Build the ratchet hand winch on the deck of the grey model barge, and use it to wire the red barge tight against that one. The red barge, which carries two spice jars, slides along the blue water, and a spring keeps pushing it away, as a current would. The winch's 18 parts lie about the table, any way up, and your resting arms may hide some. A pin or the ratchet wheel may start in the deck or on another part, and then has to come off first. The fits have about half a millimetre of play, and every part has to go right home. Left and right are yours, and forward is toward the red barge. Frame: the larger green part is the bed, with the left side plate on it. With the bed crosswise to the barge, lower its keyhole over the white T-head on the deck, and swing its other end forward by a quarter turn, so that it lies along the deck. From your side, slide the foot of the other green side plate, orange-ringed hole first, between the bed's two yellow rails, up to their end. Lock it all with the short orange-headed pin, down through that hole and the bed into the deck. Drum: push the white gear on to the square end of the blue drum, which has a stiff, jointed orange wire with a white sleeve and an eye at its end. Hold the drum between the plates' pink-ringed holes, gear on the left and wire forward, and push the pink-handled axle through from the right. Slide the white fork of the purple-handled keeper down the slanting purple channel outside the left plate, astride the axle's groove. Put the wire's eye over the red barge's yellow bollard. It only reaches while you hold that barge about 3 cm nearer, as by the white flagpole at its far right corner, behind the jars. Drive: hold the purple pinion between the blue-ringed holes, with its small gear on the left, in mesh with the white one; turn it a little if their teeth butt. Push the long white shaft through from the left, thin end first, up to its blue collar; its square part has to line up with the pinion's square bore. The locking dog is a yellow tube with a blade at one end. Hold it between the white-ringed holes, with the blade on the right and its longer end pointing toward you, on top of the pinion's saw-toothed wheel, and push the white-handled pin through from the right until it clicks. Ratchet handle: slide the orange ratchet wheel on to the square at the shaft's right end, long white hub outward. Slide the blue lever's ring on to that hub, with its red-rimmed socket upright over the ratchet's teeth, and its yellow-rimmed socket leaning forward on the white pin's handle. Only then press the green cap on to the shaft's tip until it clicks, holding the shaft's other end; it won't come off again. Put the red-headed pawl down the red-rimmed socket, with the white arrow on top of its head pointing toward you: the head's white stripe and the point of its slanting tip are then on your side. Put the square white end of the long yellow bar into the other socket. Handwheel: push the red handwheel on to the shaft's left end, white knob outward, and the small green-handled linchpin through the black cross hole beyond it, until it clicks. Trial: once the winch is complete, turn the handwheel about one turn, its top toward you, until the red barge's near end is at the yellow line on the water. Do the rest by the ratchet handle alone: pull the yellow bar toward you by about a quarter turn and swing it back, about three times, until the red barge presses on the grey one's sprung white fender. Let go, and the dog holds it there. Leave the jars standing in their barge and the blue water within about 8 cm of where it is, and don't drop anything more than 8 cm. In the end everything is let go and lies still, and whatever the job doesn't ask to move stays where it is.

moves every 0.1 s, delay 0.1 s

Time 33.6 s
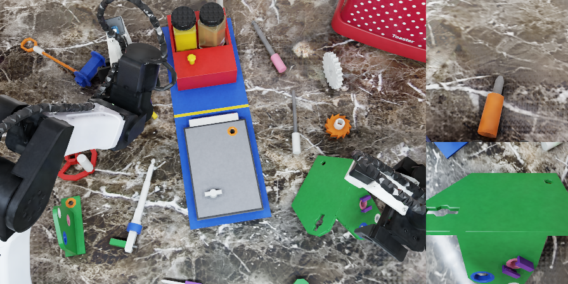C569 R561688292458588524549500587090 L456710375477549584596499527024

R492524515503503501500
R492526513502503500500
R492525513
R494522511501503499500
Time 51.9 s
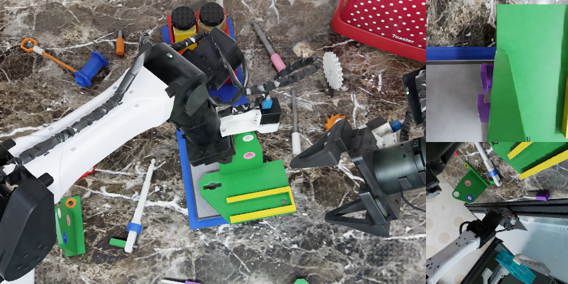C569 R533658290422563495553560440094 L505694314536592482516475404007

L499501497
hold
hold
hold
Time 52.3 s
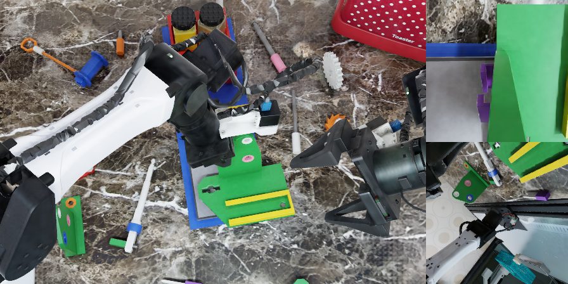C569 R533658290422563495553560440094 L505694313535592480516474405007

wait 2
L501502502
L501505503501501501494
L502507502
L502507503
L502504502
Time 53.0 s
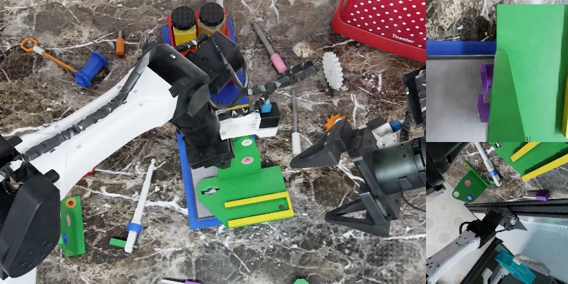C569 R533658290422563495553560440094 L505696313534592479516472405007

L503502502
L503502500
L504502500
L504502499
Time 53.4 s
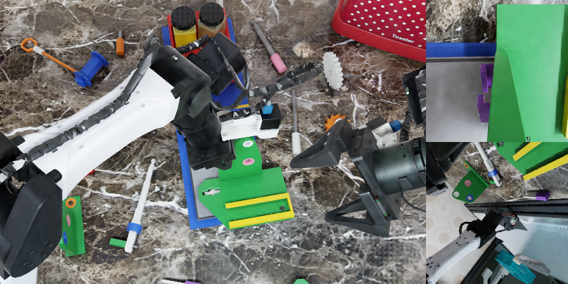C569 R533658290422563495553560440094 L505697313534592479515473405007

L504502499
L503502499503499501494
L502501498504499502494
L502501498505499503494
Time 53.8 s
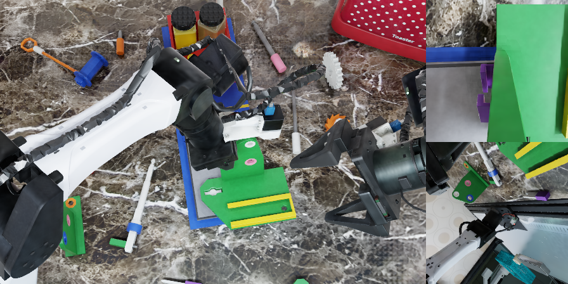C569 R533658290422563495553560440094 L506697313534592480515474405007

L502499498507498503494
L502498498508498503494
L502498497509499503494
L502498497508499503494
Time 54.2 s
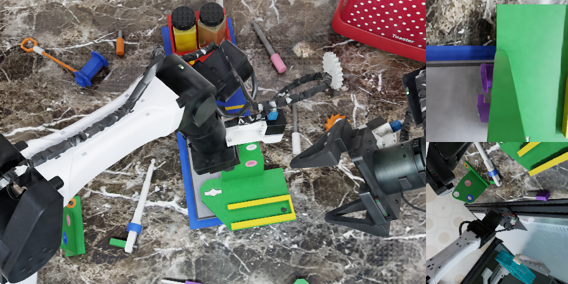C569 R533658290422563495553560440094 L506698312531594485516479404007

L502498498508499502494
L502498498509499502494
L502498498509499502494
L501498498509499503494
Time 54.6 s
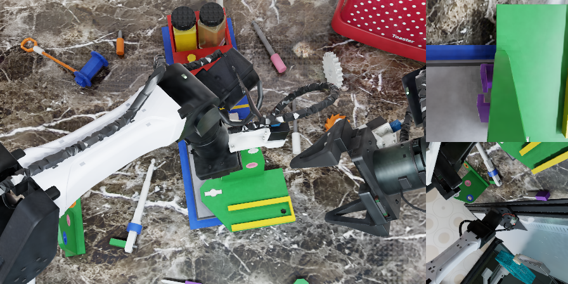C569 R533658290422563495553560440094 L507698312528595491516485402007

L501498499509499503494
L501498499509499503494
L500498499509498503494
L500498499508499502494
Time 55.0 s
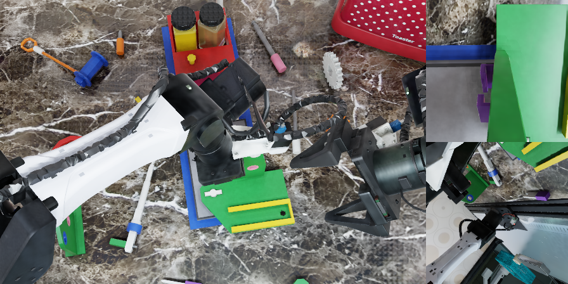C569 R533658290422563495553560440094 L507698311525597496516492402007

L499498498507499502494
L499498498505499501494
L499498499504498501494
L499498499503498501494
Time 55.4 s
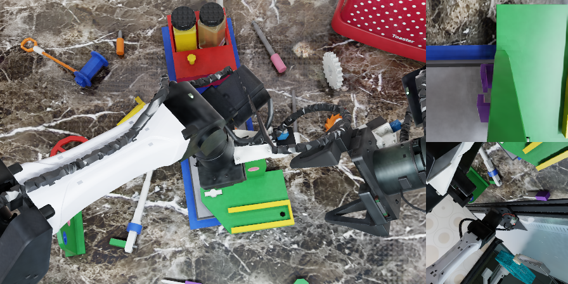C569 R533658290422563495553560440094 L507698311524597501515497401007

L499498499503498501494
L499498499503498501494
L499498499503498501494
hold
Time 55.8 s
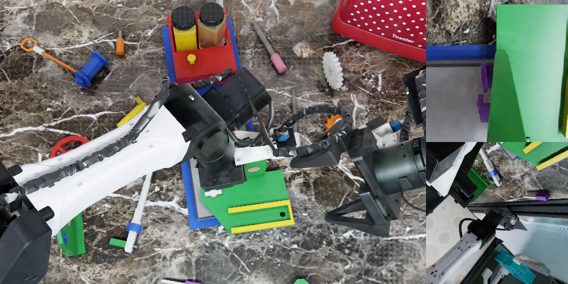C569 R533658290422563495553560440094 L507698310524597502515498401007

hold
L499499501
hold
hold
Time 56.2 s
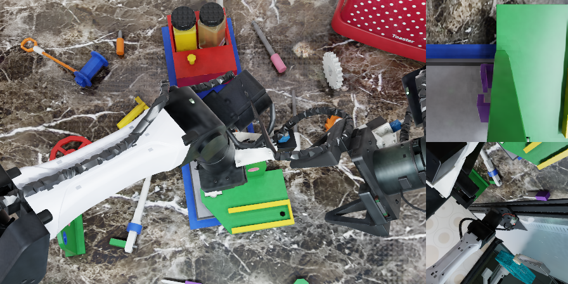C569 R533658290422563495553560440094 L507698310523597503516500401007

hold
hold
L499500502500498499494
L499502503500496498494
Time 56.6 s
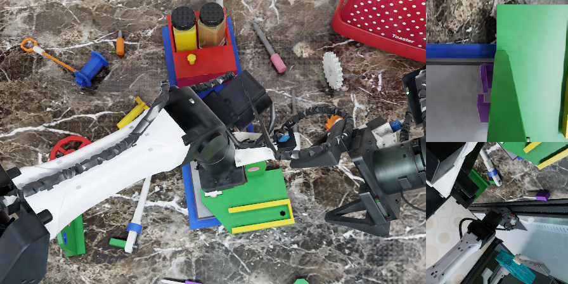C569 R533658290422563495553560440094 L507698310523597504517500401007

L497502505500488499494
L496503506500482499494
L494502508499475499494
L492502508499471499494
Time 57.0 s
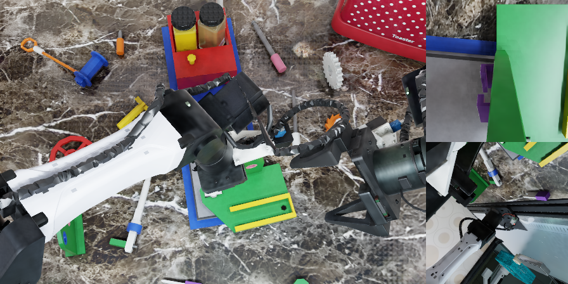C569 R533658290422563495553560440094 L506698311524597507528500404007

L491502508499468500494
L490502508499467500494
L489502507499467500494
L489502506499467500494
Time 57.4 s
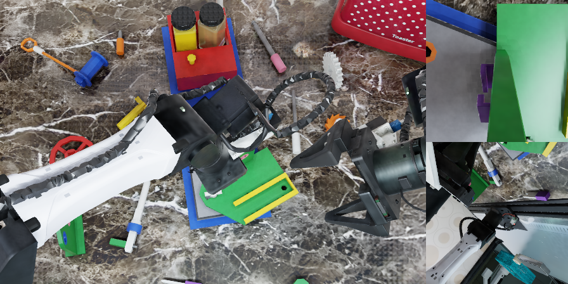C569 R533658290422563495553560440094 L503698313521597513555500416007

L488502505500467500494
L488502504500468500494
L487502503500467500494
L488502503499468500494
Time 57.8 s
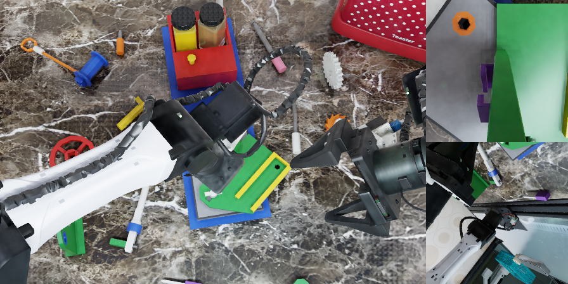C569 R533658290422563495553560440094 L500698313516597519578500438007

L487502501499468500494
L487502500499468500494
L487502499500468501494
L487502498500468501494
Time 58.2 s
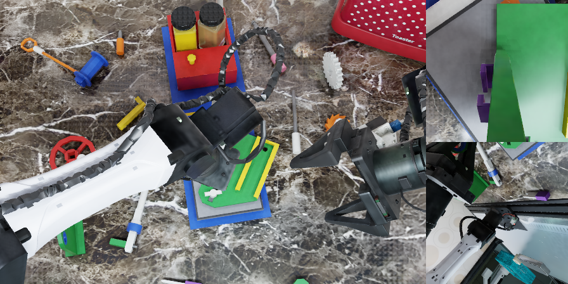C569 R533658290422563495553560440094 L497698313509597523594499465007

L487502497500468501494
L487502496499468501494
L489502496499471501494
L491502495499474501494
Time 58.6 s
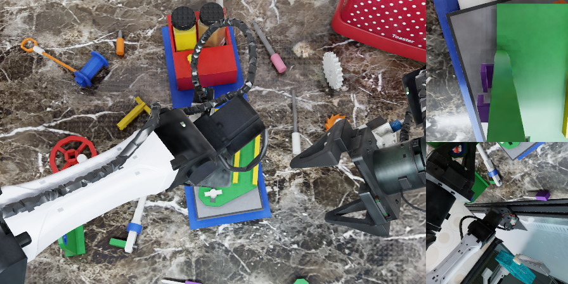C569 R533658290422563495553560440094 L494698312502597525600499495007

L494502497499481501494
L497502499499486501494
L499502499499491501494
L499502500499494501494
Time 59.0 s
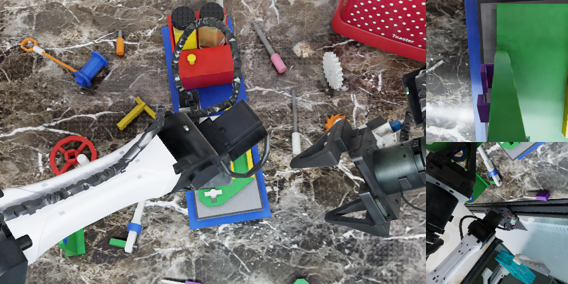C569 R533658290422563495553560440094 L492698311498597526599499512007

L500502501499496501494
L500502501499497501494
L500502501499497501494
hold
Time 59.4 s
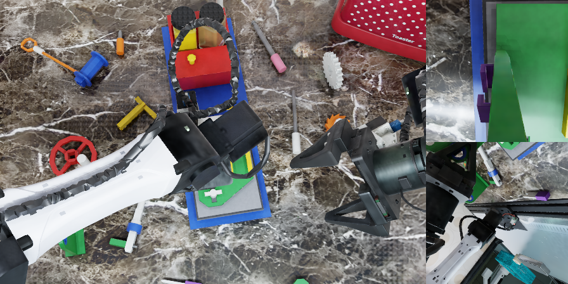C569 R533658290422563495553560440094 L492698310497597526599498516007

L501501501
L501501502
L501501502
L501501502
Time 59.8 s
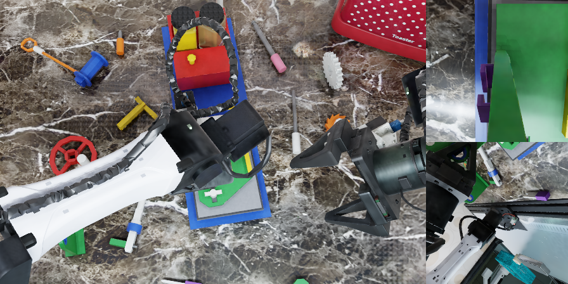C569 R533658290422563495553560440094 L492698310496597525598499519007

L501501502
L501501502
hold
hold
hold
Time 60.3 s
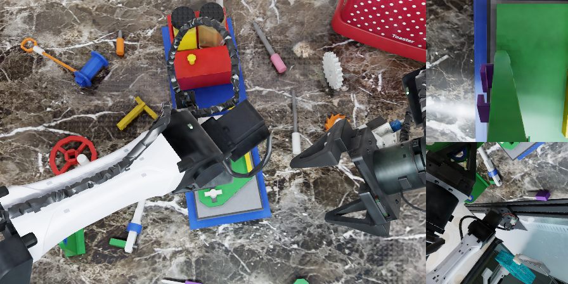C569 R533658290422563495553560440094 L492698310496597525598500518007

hold
hold
hold
L499501500500500500528
L499501500500500500528
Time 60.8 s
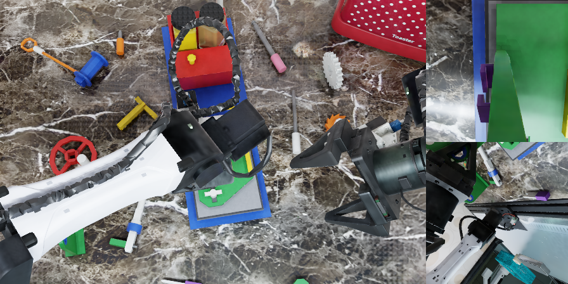C569 R533658290422563495553560440094 L492698310496597525599500516010

L498500499500499501520
L498497498
L497491496500498501500
L496487494
L496476492499498501500
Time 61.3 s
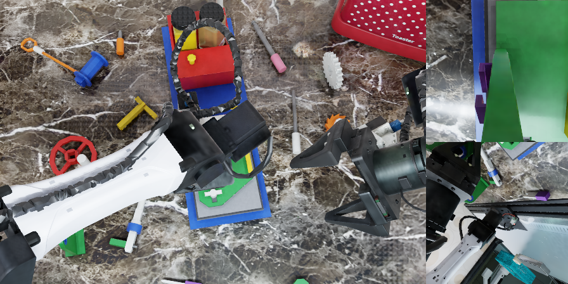C569 R533658290422563495553560440094 L492699310495597524599501516033

L496467491
L496457490
L494453488
L484450487503498500500
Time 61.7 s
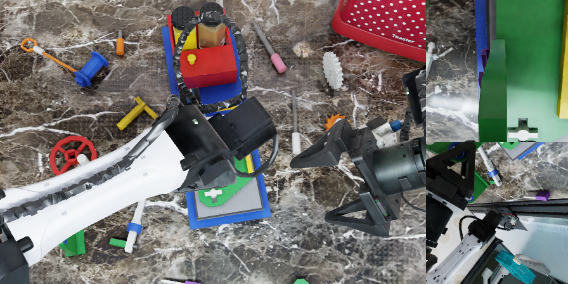C569 R533658290422563495553560440094 L493692308494597523599503515033

L475447487506498499500
L454450484509497499500
L438454483512496500500
L421468476513496502500
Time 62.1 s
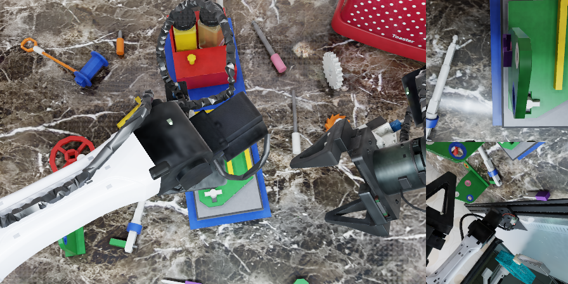C569 R533658290422563495553560440094 L487679304497596526599499515033

L413480473514497504500
L413497474514497504500
L417507475515497504500
L430517479514497504500
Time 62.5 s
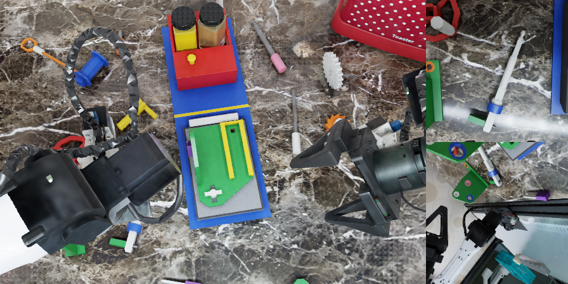C569 R533658290422563495553560440094 L462675294496593537599498516033

L441523483513497503500
L457526490510497503500
L467527495509497502500
L479521499507497502500
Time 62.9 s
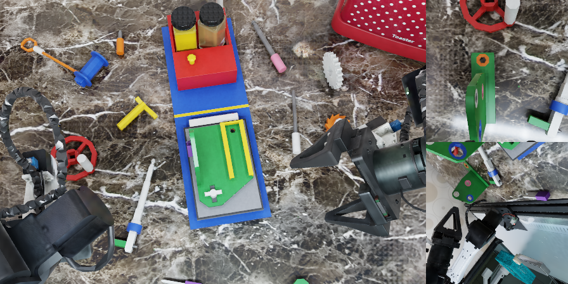C569 R533658290422563495553560440094 L443684285493590544599500517033

L485517501506497501500
L492507504506498500500
L494501505506498499500
L496496506506498499500
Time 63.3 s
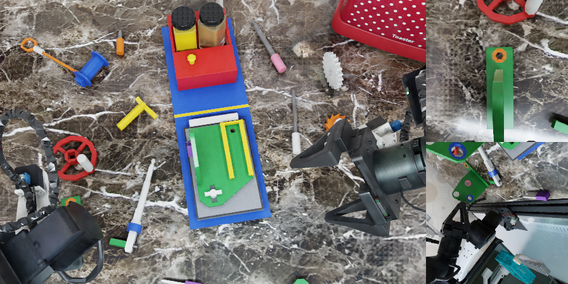C569 R533658290422563495553560440094 L439690284491589545598501517033

L496496506505497499500
L496497505505497500500
L496497505505498500500
L497498504504498500500
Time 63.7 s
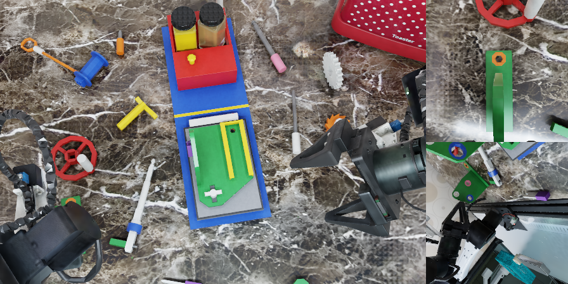C569 R533658290422563495553560440094 L439690284491588546598500518033

L498499502503499500500
hold
hold
hold
